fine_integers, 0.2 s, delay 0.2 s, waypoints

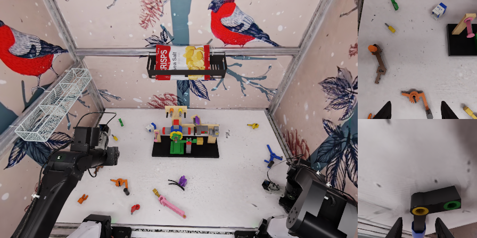R 121 -451 18, -19 -23 -95, 73 -68 2, 38. L 248 295 214, 61 0 -79, 1 -100 1, 57. Camera -120 -6 802, 70 4 -72, 3 -100 -2
12107,-45133,1759,27327,11761,-4060,3777,24765,29464,21432,29737,159,10062,5729

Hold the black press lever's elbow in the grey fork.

12062,-45128,1803,27268,11783,-3975,0,24825,29473,21430,29777,-27,9918,5784
